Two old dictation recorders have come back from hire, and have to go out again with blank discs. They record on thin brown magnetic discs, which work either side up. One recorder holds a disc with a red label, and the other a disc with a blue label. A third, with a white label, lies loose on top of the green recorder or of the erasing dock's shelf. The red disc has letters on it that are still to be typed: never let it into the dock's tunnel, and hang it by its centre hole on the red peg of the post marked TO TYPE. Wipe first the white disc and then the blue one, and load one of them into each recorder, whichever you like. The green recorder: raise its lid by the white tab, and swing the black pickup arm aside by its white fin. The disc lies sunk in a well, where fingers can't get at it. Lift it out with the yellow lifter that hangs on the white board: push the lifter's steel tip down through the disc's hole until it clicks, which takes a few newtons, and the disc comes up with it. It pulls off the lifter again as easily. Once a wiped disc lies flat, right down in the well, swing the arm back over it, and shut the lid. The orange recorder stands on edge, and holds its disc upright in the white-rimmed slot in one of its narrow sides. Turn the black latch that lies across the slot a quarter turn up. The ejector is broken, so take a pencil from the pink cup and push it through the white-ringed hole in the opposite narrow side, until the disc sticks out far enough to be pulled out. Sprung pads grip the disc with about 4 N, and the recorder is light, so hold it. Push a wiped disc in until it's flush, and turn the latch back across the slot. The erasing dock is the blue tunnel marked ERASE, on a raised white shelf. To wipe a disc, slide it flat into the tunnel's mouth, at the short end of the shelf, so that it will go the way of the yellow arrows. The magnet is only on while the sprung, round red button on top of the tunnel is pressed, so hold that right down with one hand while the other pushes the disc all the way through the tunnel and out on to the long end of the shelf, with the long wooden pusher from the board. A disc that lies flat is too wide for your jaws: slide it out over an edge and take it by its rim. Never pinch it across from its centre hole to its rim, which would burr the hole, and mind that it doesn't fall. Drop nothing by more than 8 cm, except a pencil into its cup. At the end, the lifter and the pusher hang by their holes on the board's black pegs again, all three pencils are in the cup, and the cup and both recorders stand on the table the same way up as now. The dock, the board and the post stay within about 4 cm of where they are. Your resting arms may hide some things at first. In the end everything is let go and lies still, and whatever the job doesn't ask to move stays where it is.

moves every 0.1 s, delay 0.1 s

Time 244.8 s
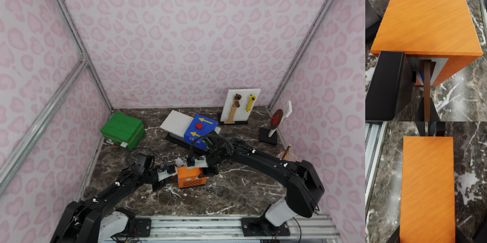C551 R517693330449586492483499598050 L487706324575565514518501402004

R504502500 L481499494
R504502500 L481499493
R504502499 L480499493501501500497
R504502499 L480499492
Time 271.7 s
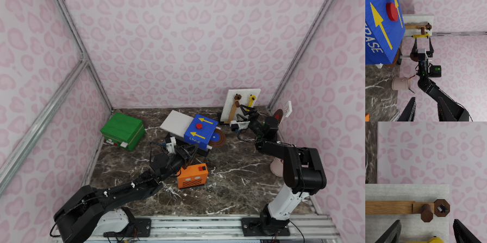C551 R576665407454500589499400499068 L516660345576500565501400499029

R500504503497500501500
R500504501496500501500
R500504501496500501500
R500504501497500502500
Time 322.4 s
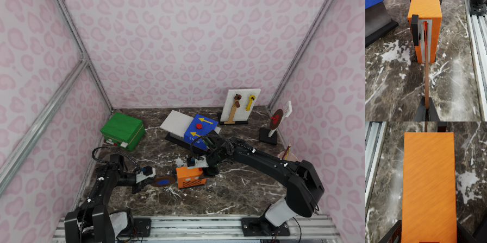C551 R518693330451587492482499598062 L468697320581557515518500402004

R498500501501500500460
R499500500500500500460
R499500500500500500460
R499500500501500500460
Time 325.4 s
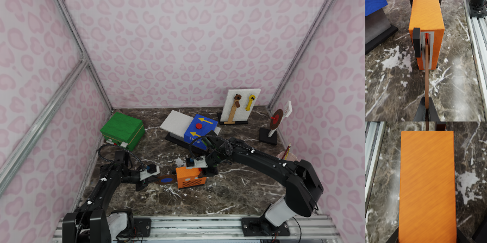C551 R518693330451587492483499598050 L473696322581557513515502401004

L499504500
L499504499
L499504499
L499504500
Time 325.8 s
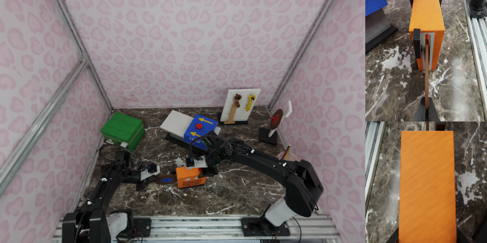C551 R518693330451587492483499598050 L473696322581557514515502401004

L499503500
L499503500
L500502500
hold
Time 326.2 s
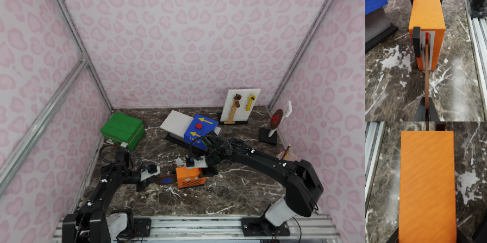C551 R518693330451587492483499598050 L473697322581557514517501401004

hold
hold
L502501500
L504501501
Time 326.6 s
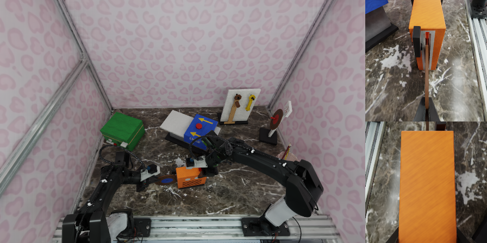C551 R518693330451587492483499598050 L473697322581557514517501401004

L507501501
L507501502
L510500502
L511500502499500499497
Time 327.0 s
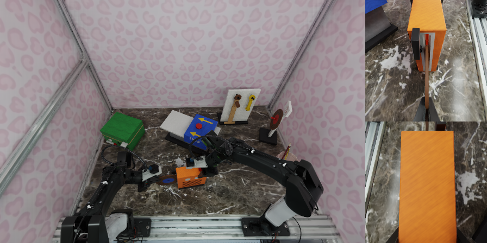C551 R518693330451587492483499598050 L475697322580558515517501401004

L513499502
L513499503
L513498503
L513498503
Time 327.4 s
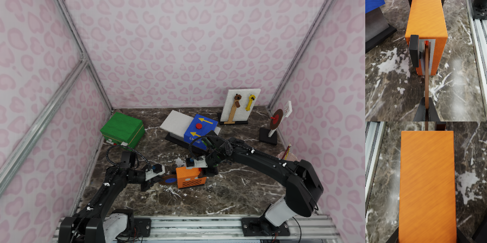C551 R518693330451587492483499598050 L478698322580558514517500401004

L514498503
L514498503
L514498504
L515498504
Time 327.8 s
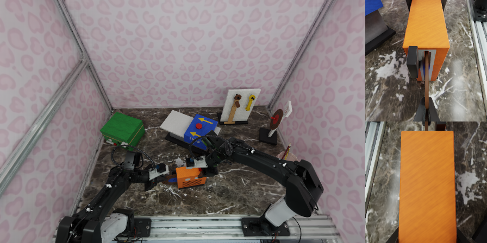C551 R518693330451587492482499598050 L482698323580558514517500401004

L511498503
L506498502
L503499502
L502499501
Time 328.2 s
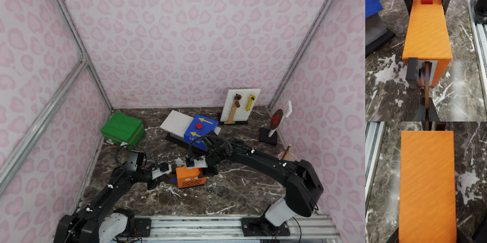C551 R518693330451587492482499598050 L484697323580558514518500402004

L502499501501500499514
L502499501502500499511
L502499501502501499508
hold
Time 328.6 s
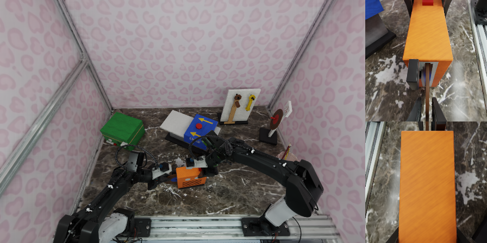C551 R518693330451587492482499598050 L485697324581557515518501402014

hold
hold
L496505499
L493509499500500500500
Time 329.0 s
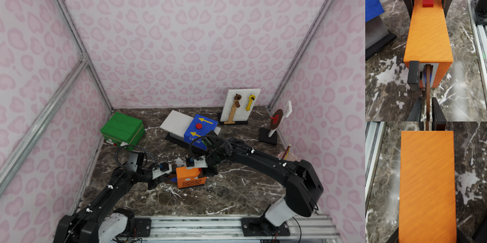C551 R518693330451587492482499598050 L485697324581557515517501402014

L490513498
L489515498
L489514498
L490514498
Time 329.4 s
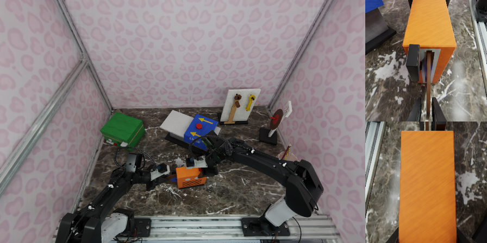C551 R518693330451587492482499598050 L482701323581557515518500402014

L490514498
L490514497
L493509497
L496505498
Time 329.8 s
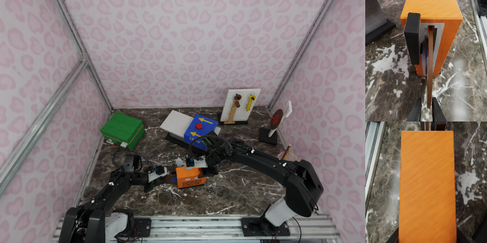C551 R518693330451587492482499598050 L479705323581557515519500402014

L499501498
L499501498
L499502498499500500485
L499502498499500500485
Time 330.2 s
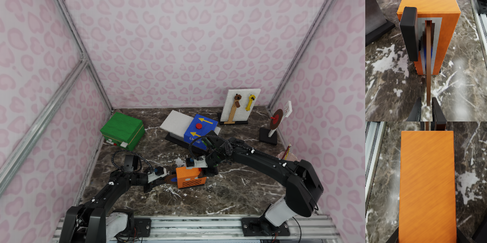C551 R518693330451587492482499598050 L479705323581557515517502402004

L498502499
L498502499
L499501499
L503501499
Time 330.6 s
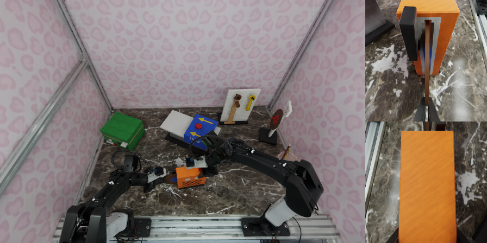C551 R518693330451587492482499598050 L479705323582556515517501401004

L508501500
L512501501
L514501503
L514501504
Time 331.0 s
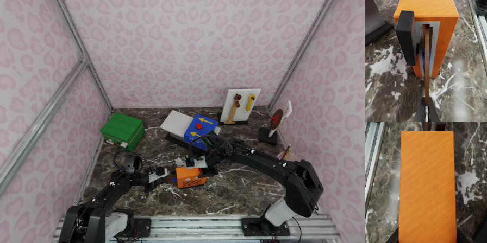C551 R518693330451587492482499598050 L481705323582556514517501401004

L514501504
L515501504
L515501504
L515501504
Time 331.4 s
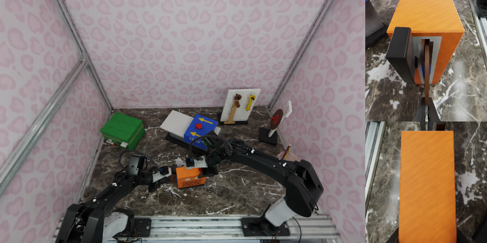C551 R518693330451587492482499598050 L486705323581556514517501401004

L515501504
L514501504
L513501504
L512501504
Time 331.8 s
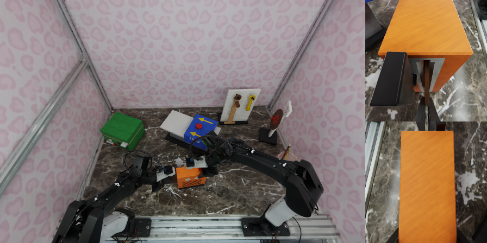C551 R518693330451587492482499598050 L489705324581556514517501401004

L512501504
L509501503
L506501503
L504501502500499500514
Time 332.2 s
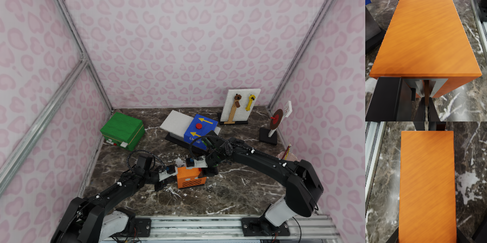C551 R518693330451587492482499598050 L492705324581556514517501401004

L503501502500499500507
L503501502
L502499503
L502499503
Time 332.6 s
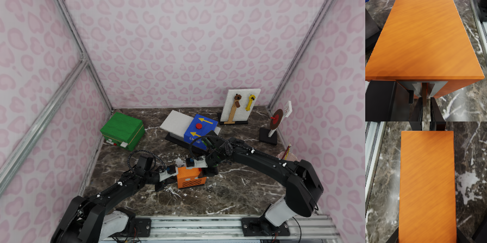C551 R518693330451587492482499598050 L492705324582556513516500401011

L500499503
L500500502
L496499502
L491500501
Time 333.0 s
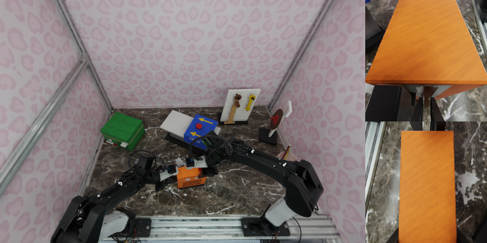C551 R518693330451587492482499598050 L492705325581557514518500402011

L487500499
L485500497
L487499494
L488498494
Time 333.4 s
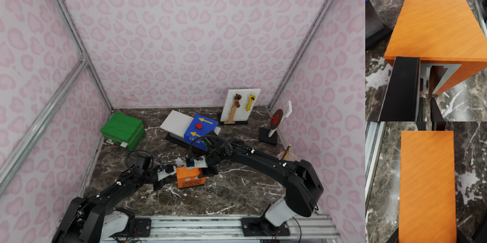C551 R518693330451587492482499598050 L488706326581557516520500402011

L491498493
L495497492501503499500
L498497493500503499500
L499497494500503499500
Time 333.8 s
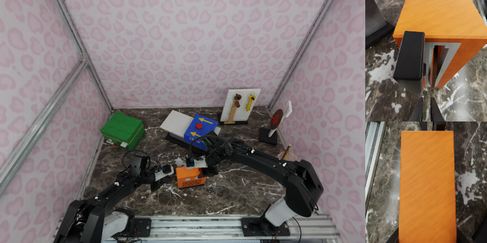C551 R518693330451587492482499598050 L486706325580558517520501402011

L499497494
L499497495500502498489
L500497496500502498489
L500497497
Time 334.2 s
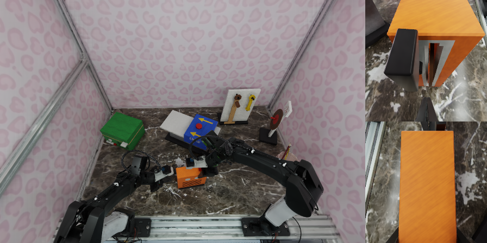C551 R518693330451587492482499598050 L486706325580557516519501402000

L500498497
L500498498
L503499499
L506499500
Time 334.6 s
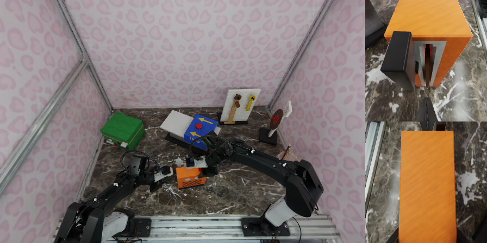C551 R518693330451587492482499598050 L486705324581557515518501402000

L507500501
L508500502
L505501503
L502502504
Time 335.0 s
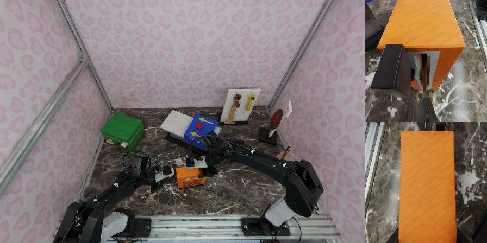C551 R518693330451587492482499598050 L488705323582556514516501401000

L500503504
L500503503
L500503503
L500503503
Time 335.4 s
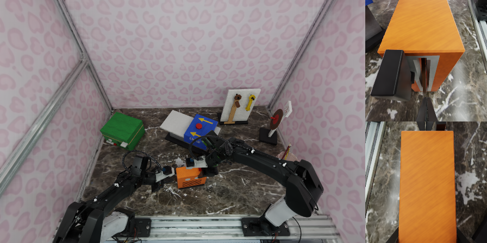C551 R518693330451587492482499598050 L488704323582555514516501401000

L500503503
L500503502
L500502502
L499502501
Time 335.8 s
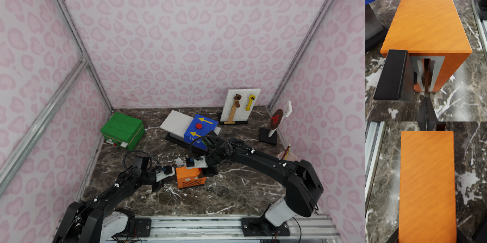C551 R518693330451587492482499598050 L488705324581556515518501402000

hold
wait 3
L502500500
L504500500
L505500501
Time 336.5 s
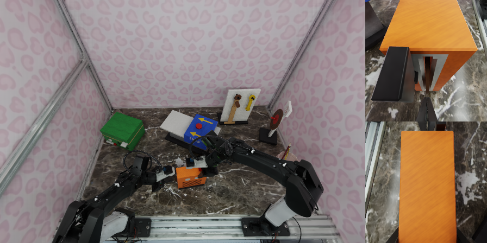C551 R518693330451587492482499598050 L488705324581557515518501402000

L506499501500501500500
L506499502
L507498502
L508497503
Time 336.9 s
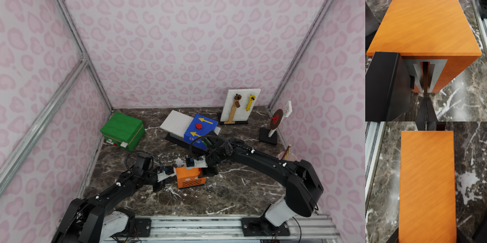C551 R518693330451587492482499598050 L490707324580558514517500401000

L509495504
L509494504
L510493504502501497500
L508493505502501497500
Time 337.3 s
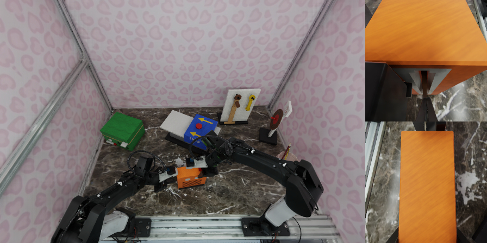C551 R518693330451587492482499598050 L491707324580559514518499402000

L507492504502501497500
L506492504502501497500
L505491503502501497500
L505491503503501497500
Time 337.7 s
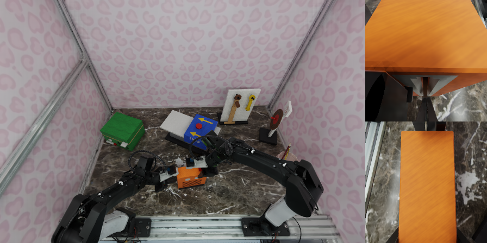C551 R518693330451587492482499598050 L491708324580559514518499402000

L505491503503501497500
L505492503503501497500
L504492503503501498500
L503493503502501498500
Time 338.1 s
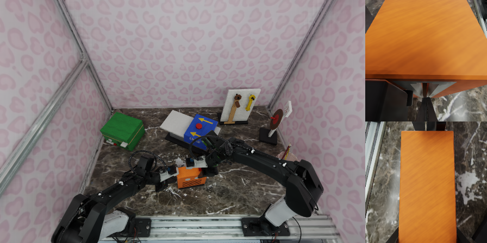C551 R518693330451587492482499598050 L492707324580558514518499402000

L502494502
L502494502
L502494502
L502495502
L501497501
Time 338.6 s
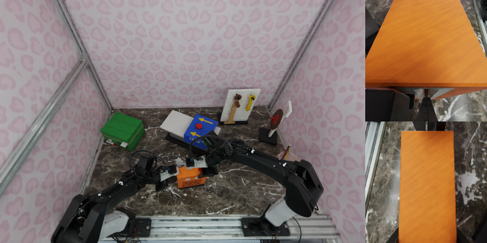C551 R518693330451587492482499598050 L493706325581557514517501401000

hold
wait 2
L491497500
L482494500500499500500
L478487502
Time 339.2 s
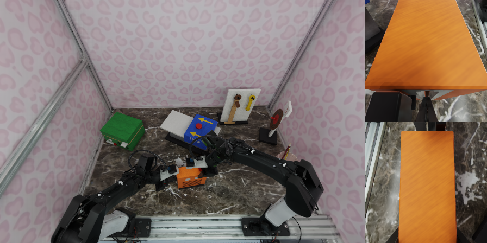C551 R518693330451587492482499598050 L491704326582555516518501402000

L477486501
L481484501497502503500
L484480503496503503500
L490477503495503503500
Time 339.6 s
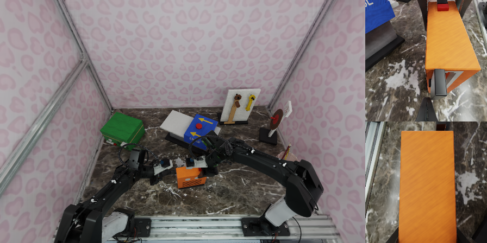C551 R518693330451587492482499598050 L486694332582553520519506402000

L492481502493502503500
L499494494490501504500
L504502491489501504500
L508506489490500504500
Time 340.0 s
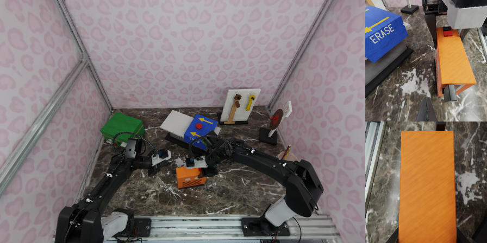C551 R518693330451587492482499598050 L486684335583552519517509402000

L510506492490499504500
L505509495491497504500
L499511498493496505500
L495514500494496505500
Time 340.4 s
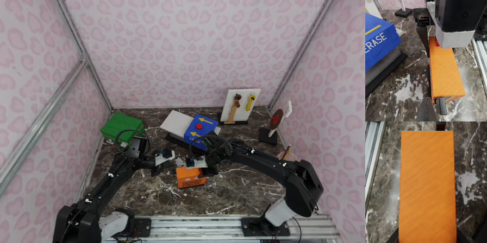C551 R518693330451587492482499598050 L490681333584552514514505401000

L494514500495496506500
L494514500495497506500
L494514500495497506500
L495512499496497505500
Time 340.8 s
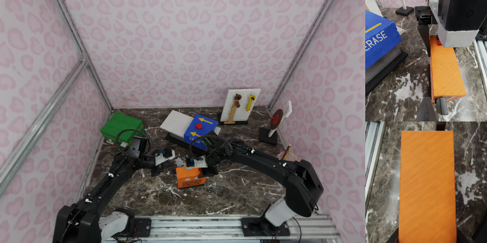C551 R518693330451587492482499598050 L490682333583554515516504401000

L496509498497498503500
L498506498498499502500
L499505497
L500504497
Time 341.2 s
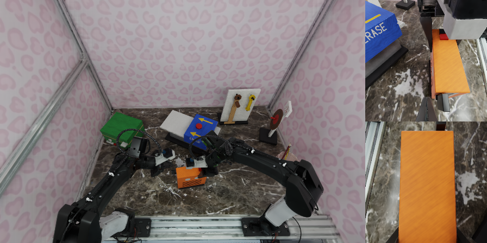C551 R518693330451587492482499598050 L489684333581556516517502402000

L500503498
L500502498
L500502498
L500502498
L500502498
hold
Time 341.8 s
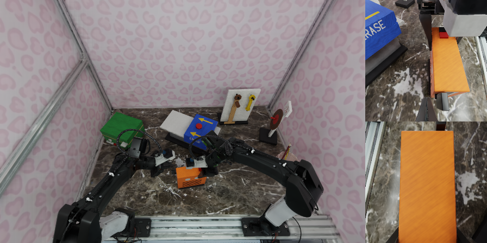C551 R518693330451587492482499598050 L489685333581557515517501402000

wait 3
L502499495
L502500491
L503499488
L503498488
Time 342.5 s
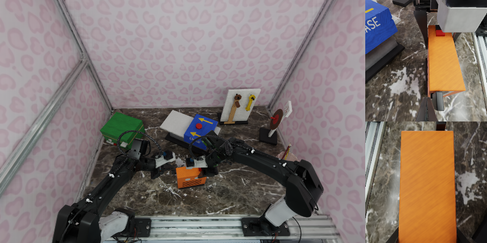C551 R518693330451587492482499598050 L489686331581557514516500401000

L503498490
L502501489
L502503489
L502505490
